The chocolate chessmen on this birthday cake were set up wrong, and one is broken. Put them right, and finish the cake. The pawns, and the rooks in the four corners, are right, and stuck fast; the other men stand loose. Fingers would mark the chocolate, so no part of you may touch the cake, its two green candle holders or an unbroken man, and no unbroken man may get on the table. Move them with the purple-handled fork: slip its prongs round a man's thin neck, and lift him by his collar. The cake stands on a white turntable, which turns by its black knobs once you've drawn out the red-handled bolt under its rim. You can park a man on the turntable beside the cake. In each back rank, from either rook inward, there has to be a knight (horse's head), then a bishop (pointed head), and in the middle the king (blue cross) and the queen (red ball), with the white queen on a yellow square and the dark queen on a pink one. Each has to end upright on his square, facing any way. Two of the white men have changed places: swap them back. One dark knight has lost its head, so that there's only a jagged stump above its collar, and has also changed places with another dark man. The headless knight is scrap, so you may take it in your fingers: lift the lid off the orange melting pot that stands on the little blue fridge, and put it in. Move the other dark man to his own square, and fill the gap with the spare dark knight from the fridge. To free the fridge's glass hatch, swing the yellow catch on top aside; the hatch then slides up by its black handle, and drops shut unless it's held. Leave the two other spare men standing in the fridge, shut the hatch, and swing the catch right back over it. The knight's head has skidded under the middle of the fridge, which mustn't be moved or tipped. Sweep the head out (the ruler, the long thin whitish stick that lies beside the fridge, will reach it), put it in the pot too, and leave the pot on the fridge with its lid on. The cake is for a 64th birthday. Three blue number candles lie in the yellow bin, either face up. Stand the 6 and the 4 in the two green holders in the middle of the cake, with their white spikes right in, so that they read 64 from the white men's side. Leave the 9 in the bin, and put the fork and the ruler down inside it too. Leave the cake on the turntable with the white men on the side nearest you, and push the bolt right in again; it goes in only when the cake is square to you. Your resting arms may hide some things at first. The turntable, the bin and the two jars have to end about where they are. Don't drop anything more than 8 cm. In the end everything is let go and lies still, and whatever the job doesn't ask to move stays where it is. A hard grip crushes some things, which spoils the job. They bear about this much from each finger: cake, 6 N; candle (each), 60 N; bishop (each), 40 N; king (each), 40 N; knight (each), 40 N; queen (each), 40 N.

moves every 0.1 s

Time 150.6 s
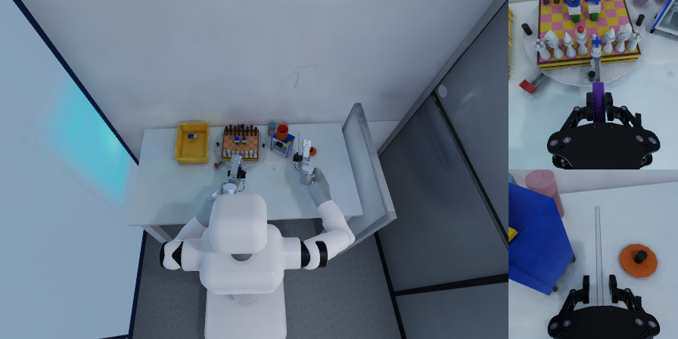C562 R569826450504558582600500495026e594779322 L484809415511559580599499487016e423800312

L501499501
hold
hold
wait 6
L501500507
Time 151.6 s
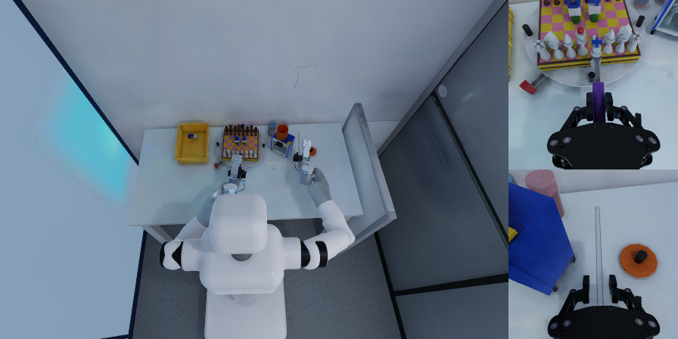C562 R569826450504558582600500495026e594779322 L484809416510558581599500488016e424800313

L503501514
L504501517
L503501517
L502501512
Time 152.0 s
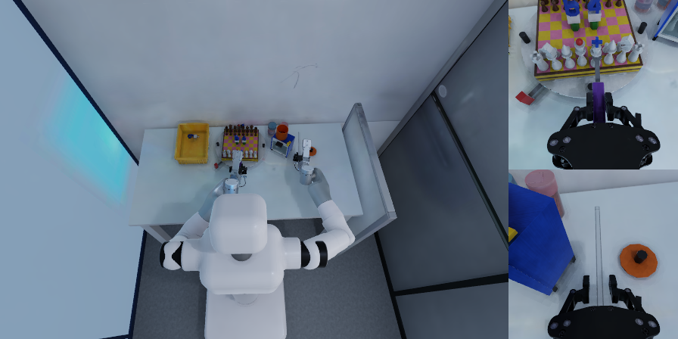C562 R569826450504558582600500495026e594779322 L485809422510558581599500488016e425799317

L501502507
L501503503
L501504501
L501504500
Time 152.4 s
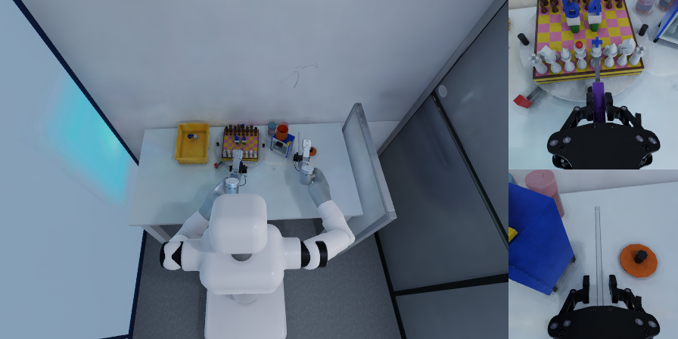C562 R569826450504558582600500495026e594779322 L485810423510558581599500488016e425799318

L500504500
L500505499
L499506499
L499505495
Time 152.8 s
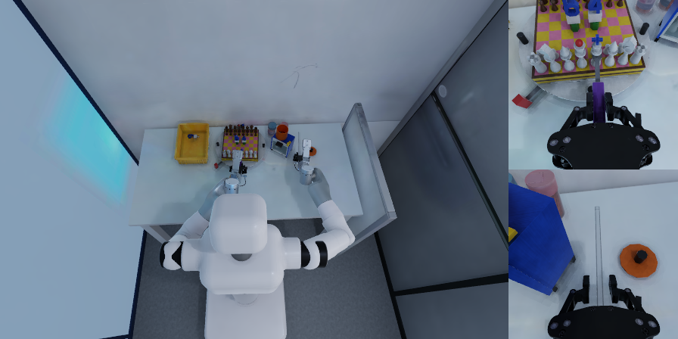C562 R569826450504558582600500495026e594779322 L485812423510558581599500488016e425799317

L499503493
L499501492
L498501492
L498501493
